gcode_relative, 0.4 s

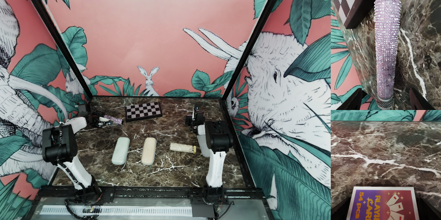R 520 -285 13, 81 -3 -59, -3 -100 0, 95. L 460 370 70, 62 -15 -77, -75 19 -64, 68. Camera -119 -60 889, 63 -1 -77, 1 -100 1

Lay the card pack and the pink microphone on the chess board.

T1 G91 G1 X0.6 Y0.0 Z-1.4 A0.3 B-0.1 C0.4 S94.8
T2 G91 G1 X0.0 Y0.0 Z0.0 A0.0 B0.0 C0.0 S68.7
